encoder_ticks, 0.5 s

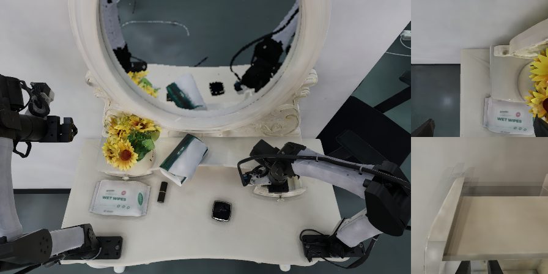R joints 46 96 60 -57 7 -44, 200 -220 58, 5 -11 -99, 100 0 5, 15. L joints 11 77 98 -85 6 10, 270 438 318, 46 0 -89, 0 -100 0, 92. Camera -91 37 928, 49 -2 -87, -1 -100 1
2570,3136,2731,1398,2125,1552,15,2178,2923,3168,1077,2117,2167,92

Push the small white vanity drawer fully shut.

2693,2966,2692,1341,2209,1729,10,2178,2923,3168,1077,2117,2167,92
